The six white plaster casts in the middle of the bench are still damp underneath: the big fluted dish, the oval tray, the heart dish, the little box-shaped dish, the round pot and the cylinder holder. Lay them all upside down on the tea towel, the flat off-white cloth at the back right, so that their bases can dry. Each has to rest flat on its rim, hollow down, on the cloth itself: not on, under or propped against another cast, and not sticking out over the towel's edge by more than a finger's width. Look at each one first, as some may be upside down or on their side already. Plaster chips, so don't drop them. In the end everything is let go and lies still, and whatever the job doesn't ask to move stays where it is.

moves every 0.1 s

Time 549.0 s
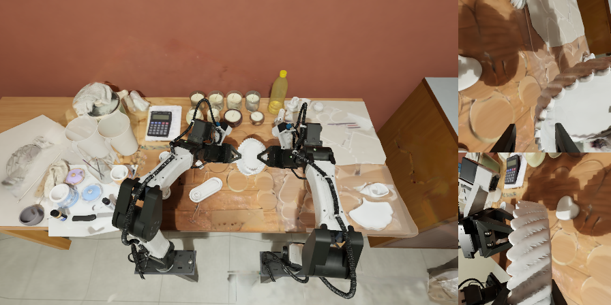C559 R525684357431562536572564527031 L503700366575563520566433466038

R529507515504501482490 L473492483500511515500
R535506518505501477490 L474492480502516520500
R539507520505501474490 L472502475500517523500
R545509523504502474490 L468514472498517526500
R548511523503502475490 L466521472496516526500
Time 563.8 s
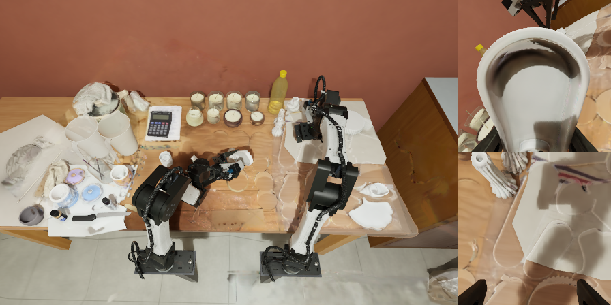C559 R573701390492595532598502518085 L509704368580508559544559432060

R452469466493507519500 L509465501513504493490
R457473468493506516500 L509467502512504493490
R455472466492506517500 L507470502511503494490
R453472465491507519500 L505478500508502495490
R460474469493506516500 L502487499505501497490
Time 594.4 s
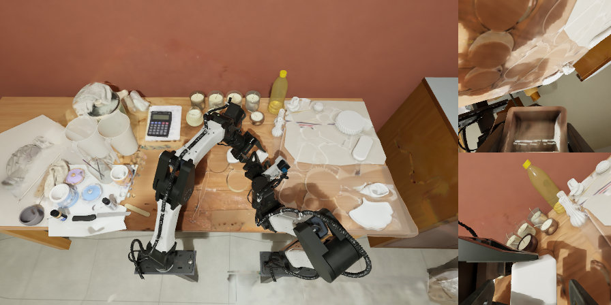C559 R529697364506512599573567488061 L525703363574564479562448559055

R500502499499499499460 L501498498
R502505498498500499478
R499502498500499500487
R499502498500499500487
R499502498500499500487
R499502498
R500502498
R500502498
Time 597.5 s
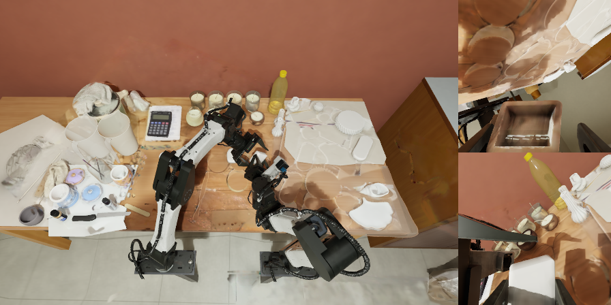C559 R528699363503514599575566489043 L525703362573564478563449559080

R518491496499504500490 L478491504503499502500
R525492500496503499490 L464491504506499507500
R529494505493502498490 L453490505510498511500
R527498508491500496490 L446493507512497515500
R525499514490497496490 L441502505511498517500
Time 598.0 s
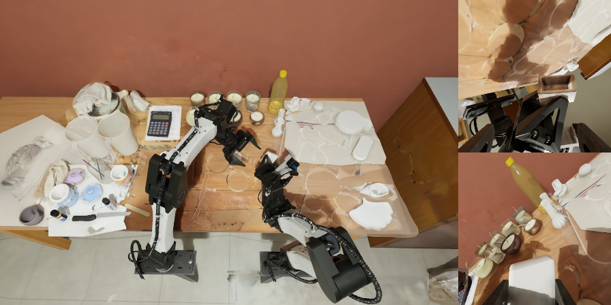C559 R539700363509524597576561478043 L515696360570569481565449556080

R525497519490496496490 L439512502509499519500
R528496523491496496490 L437520499506499520500
R517493518494495498490 L448521500504499517500
R516496520495495498490 L448520499504500517500
R519498522495495498490 L446519498505501517500
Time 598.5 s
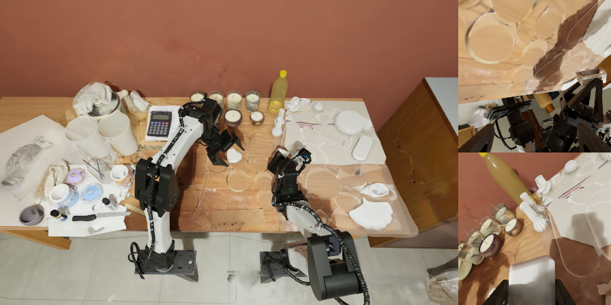C559 R551703369510539592579553469043 L499697359560578485572455553080

R527497527495496497490 L439519496504501518500
R519492523498496498490 L448517498504501515500
R518490524499496498490 L448517496503501515500
R521492526499496497490 L446519494502502515500
R530494530498497497490 L439520492502502517500
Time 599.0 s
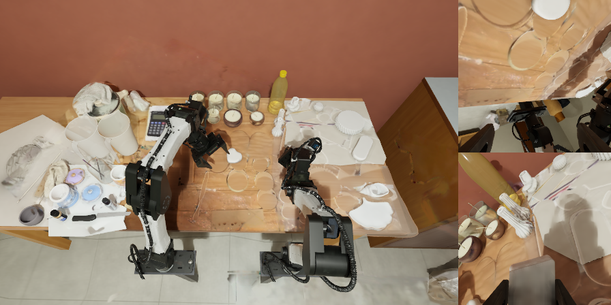C559 R563706376510549587581547464042 L484698358551585487577461551080

R523492525500497497490 L448518494502502515500
R521492525500497497490 L448518492501503515500
R523493527500496497490 L447520490500504515500
R531494532499497496490 L439522489499504516500
R525493526500498497490 L447519490499503515500
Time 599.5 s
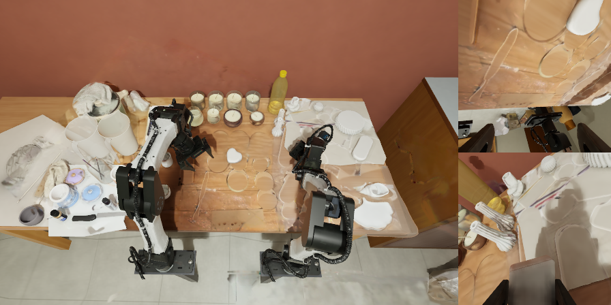C559 R574709384510556582582542462042 L469701357543590488581468549080

R523494525500498496490 L448519489499504515500
R524496527499497496490 L447519486499505516500
R532498532498498496490 L441521484498505517500
R527496525499499497490 L448519487497504515500
R526498524498498496490 L448520486496505515500
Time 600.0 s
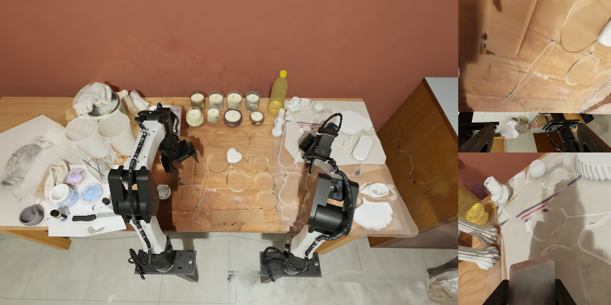C559 R584712392511562578584536460042 L455704355533594488586476545080

R527500525497498496490 L447522484495506516500
R533503531496498495490 L441525480494506517500
R527501523498499496490 L449522482494505516500
R526503522496499496490 L451524482494507516500
R527505523495499496490 L450527481493508516500
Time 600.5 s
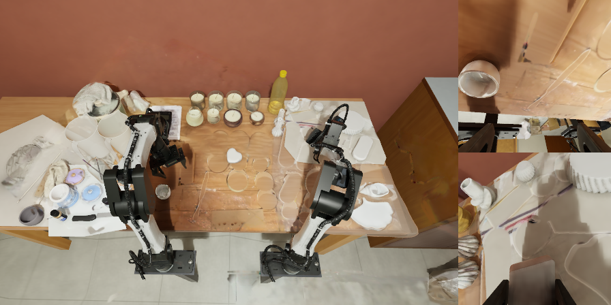C559 R594715400512568573586529458042 L443709351523596483590486541080

R534506530494499495490 L444532479492509517500
R528506521496499496490 L451527484493507516500
R528510518493500495490 L461529488495506513500
R526512517492500495490 L469530491496505510500
R528511521492500494490 L472532490496503509500
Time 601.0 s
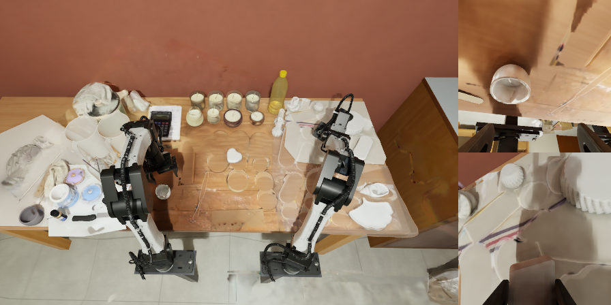C559 R602719408513573567588522459042 L434714347514597478593494536080

R525510514493501495490 L473527492497502508500
R523511508492502494490 L477522494498501508500
R521511505491502493490 L479518495498501508500
R520511506492502493490 L480515495497501507500
R518510505492502493490 L480514495497501507500
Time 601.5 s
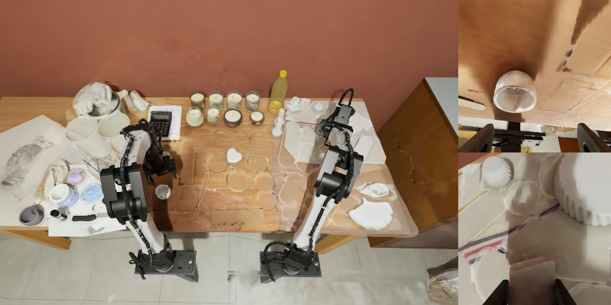C559 R608723413515580558590513459042 L432718347513597479593495536080

R517510504493502494490 L481513494496501507500
R516508504494502494490 L481513494496500507500
R514509504493502494490 L483512494496500507500
R513510503492502493490 L488510495497501505500
R511509503493502494490 L493507497498501503500
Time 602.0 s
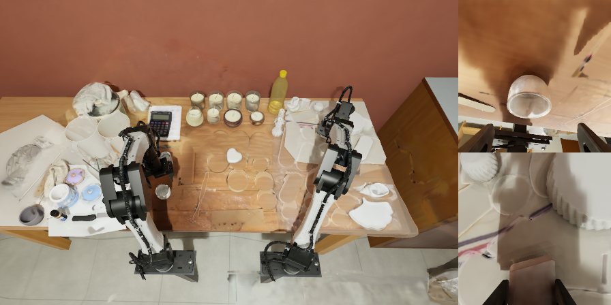C559 R611726413518584551591505458042 L428720346508597477593501536080

R509507501495503495490 L497503499
R508505501498503496490
R507503502500503497490
R507502504501502497490
R507502504501502497490
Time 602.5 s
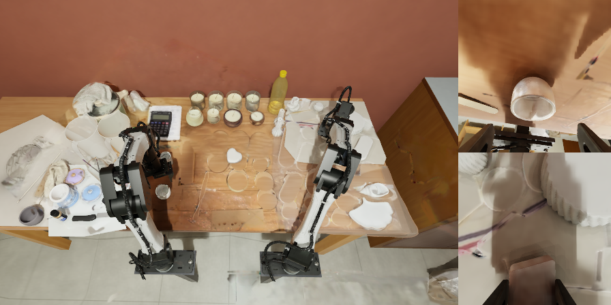C559 R612727412520586547590502457042 L427721346507597477594502535080

R506501504501502497490
R505500505
R503497506
R502495506
R501495506
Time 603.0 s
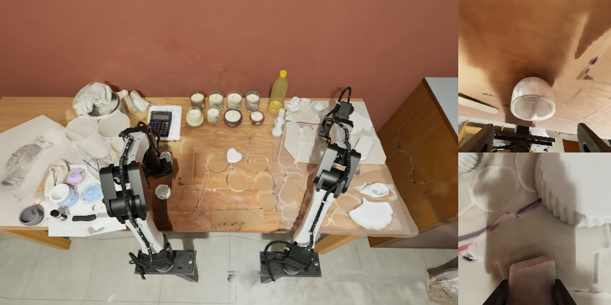C559 R613729412523586546590500456042 L427721346507597477594502535080

R500496504
R500497503
R499498502
hold
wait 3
R499505500 L500509496
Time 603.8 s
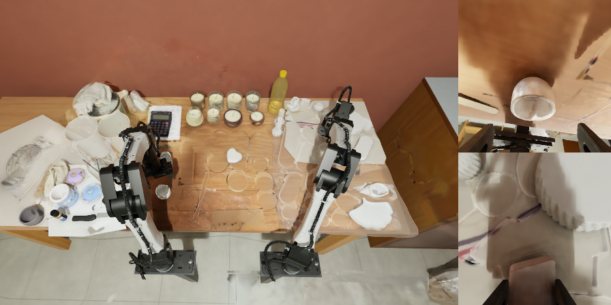C559 R614728413523585547590500456042 L427721346507597476594502535080

R499510500 L500517493
R499511500 L500516494
R498516498 L500515498
R497520496 L499514502503500501500
R497523494497500502490 L500515501503501501500
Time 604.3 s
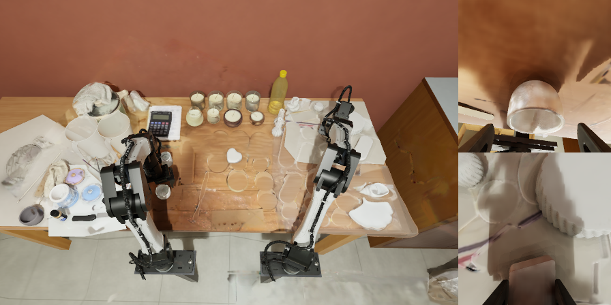C559 R614728415524583550590500456042 L428727342507596474594503535080

R497522493497500502490 L500511502503500501500
R497521493497500502490 L500510503503500501500
R497519493497500502490 L500509503
R497517494497500502490 L500510502
R497517493497500502490 L501509502
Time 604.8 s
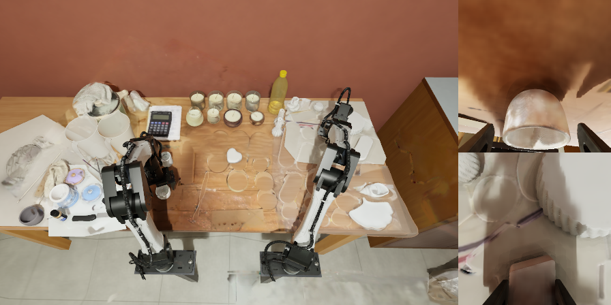C559 R614730415524583550590500456042 L428731341507596475594502535080

R496517493497500502490 L501509502
R496516493497500502490 L501508502
R496515492497500502490 L501506502
R497515492496500502490 L501504502
R496515492496500502490 L501503503
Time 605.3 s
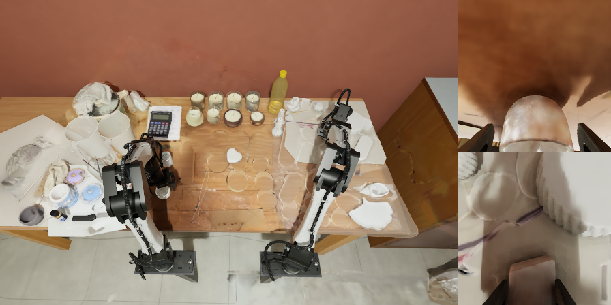C559 R614731415524583549590500456042 L428733341507597475594502535080

R497512493497500502490 L501502502
R497510494497500502490 L501502502
R497510494497500502490 L501502502
R497510493497500502490 L501502501
R497510493497500502490
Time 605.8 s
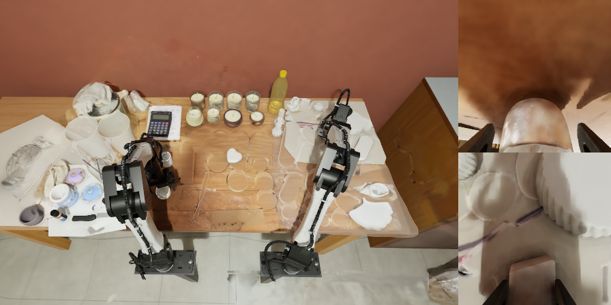C559 R614731415525583550590500456042 L428733341507597476594502535080

R496510493497500502490
R496510492496500502490
R496510492496500502490
R496510492496500502490
R498505496496500502490 L500500500500500500461
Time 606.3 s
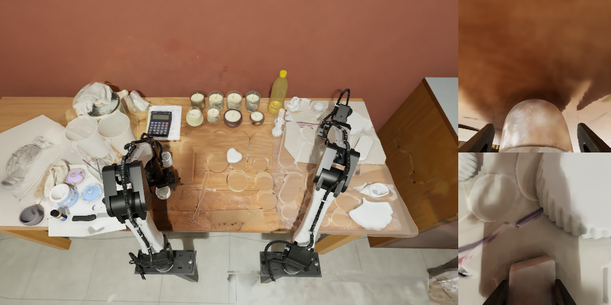C559 R615731415525583550590500456042 L428733341507597476593502535071

R500500500496500502490 L500500500500500500461
R500500499496500502490 L500500500500500500480
R499500499496500502490 L500500500500500500486
R499499498497500502522 L500500500500500500486
R499499498497500502522 L500500500500500500486
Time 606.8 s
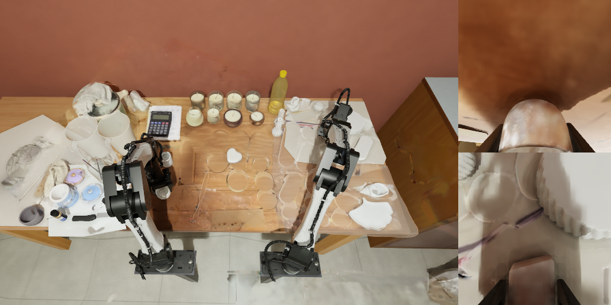C559 R614732415524584548590500456055 L428733341507597476593502535056

R499497498498500501516 L503490501501501498490
R500493501 L505480502503502497490
R498479500 L510473505509505492490
R495467497501500501500 L516466507515507488490
R487456492500498507500 L522462511519509484490
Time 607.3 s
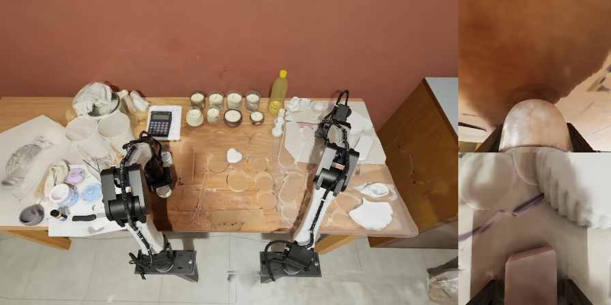C559 R613734413522587544590500456063 L430729343511598483594495532056

R480444488499496512500 L527465510519510483490
R480440489500496513500 L525475506515509484490
R475436486501496515500 L528479506514509484490
R470438481500496518500 L531478511517510484490
R470446479499496517500 L530477514518509486490
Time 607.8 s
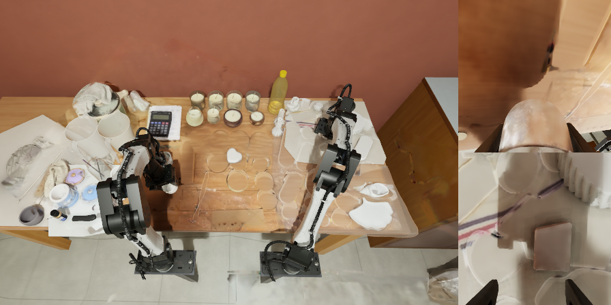C559 R605725409506592540591512459063 L438723344526596495594476523056

R467448477498496518519 L532476517519509486490
R463450475498497518519 L535477519519509486490
R460448473498497519510 L538477519520509485490
R457448472498497518500 L539477520521509485490
R454447473499497518500 L540475521521509485490
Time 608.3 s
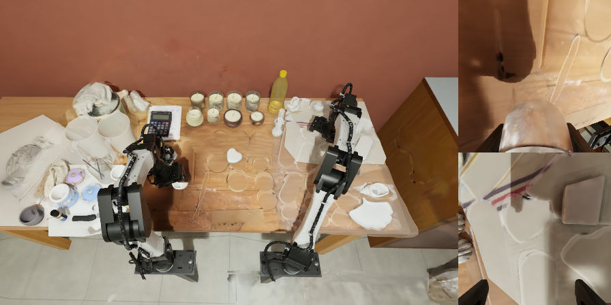C559 R595718402487593534588526460082 L448720348538592504591462513056

R452449473499497518500 L540474523521509485490
R461457478499497514500 L532477520518507487490
R461462476498498514500 L532477520518506487490
R459466473496498515500 L535476520519506486490
R453465469496498517500 L540474522520507485490
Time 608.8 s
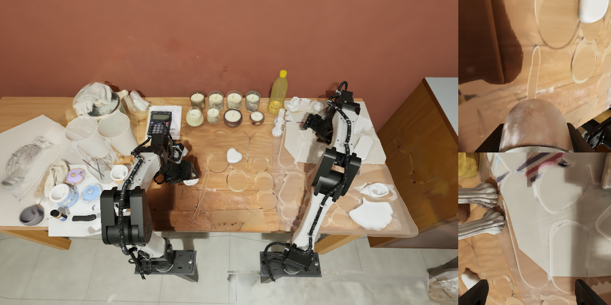C559 R581710397471591530583539460082 L460718352551585513586449499056

R461466474497498514500 L533474520518506487490
R460466473497499514500 L533473521519505486490
R459466473497499515500 L535472521520505485490
R453466468495499517500 L541470522521507484490
R461468474497499514500 L534470521519506486490
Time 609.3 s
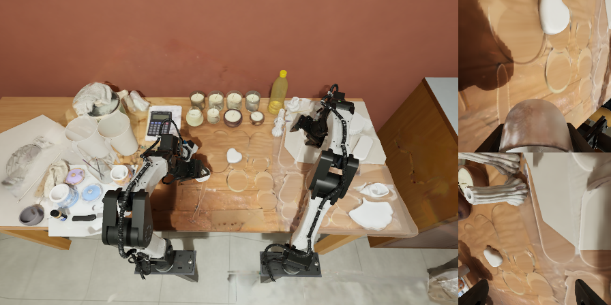C559 R567706390458588524577548459082 L471716356561577519579440489056

R460468473497499515500 L533468522520506486490
R458469472496500516500 L534469521520506485490
R453469468494500517500 L540468521521508484490
R461469474496500515500 L533469518519507486490
R460469474495500516500 L533467520520507485490
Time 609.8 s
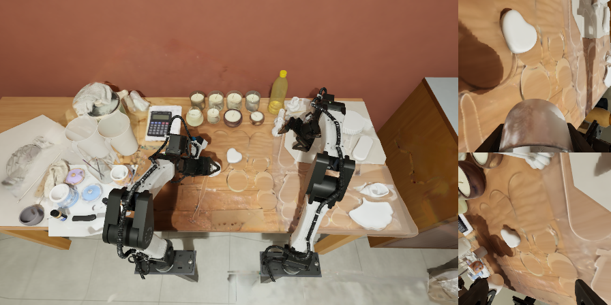C559 R553703384446582518570556456082 L482713360570567525572434477056

R459470472494500517500 L535468520521508484490
R455471469492500519500 L539468520522509483490
R450470468491500521500 L543467521523510482490
R450470469490500523500 L543466521524510481490
R458471473491501520500 L537465519523510483490
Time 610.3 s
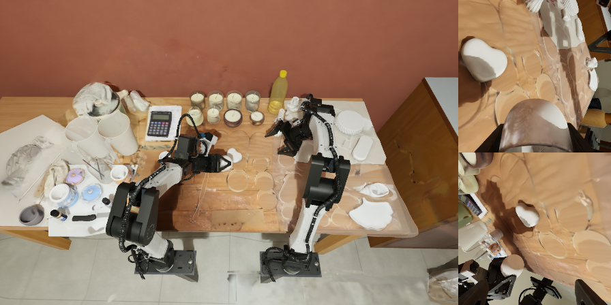C559 R537701377431572509560563450082 L494710365580552529560429463056

R463472476491502520500 L535462518523510483490
R468473478491502520500 L532461517523509483490
R471473480492502519500 L531463514522509484490
R476473483494501516500 L526466510520509486490
R478474485494501516500 L521467507518508488490
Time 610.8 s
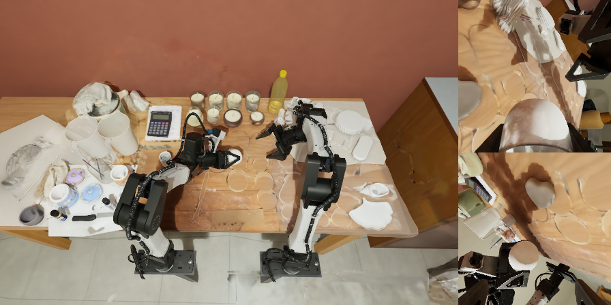C559 R528700373421561504548567443082 L503705370588537531548428450056

R480476486493501516500 L518469505517507489490
R482479485492501515500 L516470504515507490490
R483481486491501515500 L515473502514507491490
R484483486491501514500 L514474502513507492490
R484486487489501515500 L512475501513506493490
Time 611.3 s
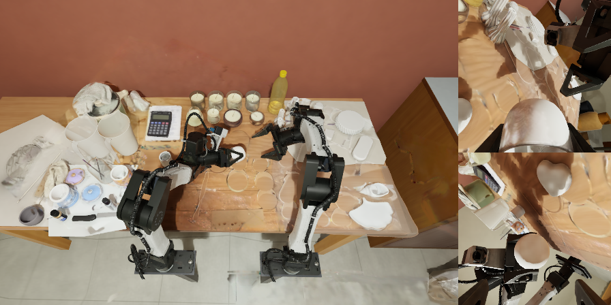C559 R523698372414552503540570441082 L506703371590530531542428445056

R485489487488501516500 L511476500512506494490
R488490489489501514500 L509477500511505495490
R491490490491501511500 L508478499510505495490
R493488490493501508500 L508479499510505495490
R494488490494501507500 L508479499510505496490
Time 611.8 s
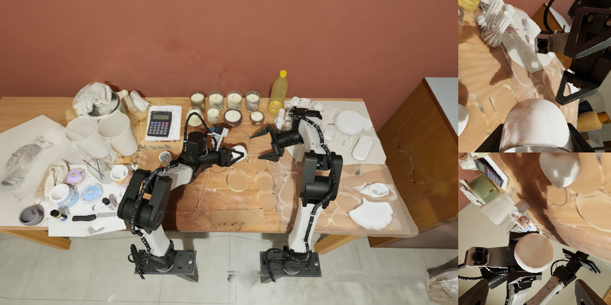C559 R521698372411545501535570437082 L507701371591527530540429443056

R494488490494501507500 L507481500509504496490
R494488491494501506500 L505485501507503497490
R495488492495500505500 L503487502506501498490
R497491494497500504500 L501491502504500499490
R498493496 L500494502
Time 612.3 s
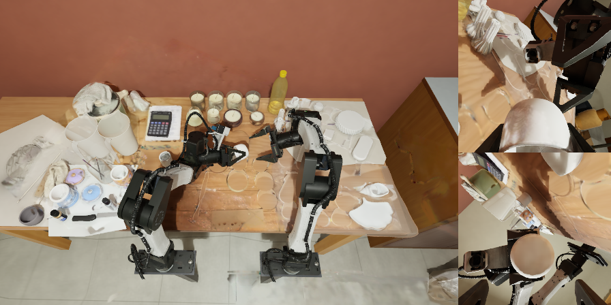C559 R519696369409540499531568433082 L509698371593522529536431437056

R500495498 L500495502
R500497499 L500496502
R501498500 L500496502
L500497502
L500498501
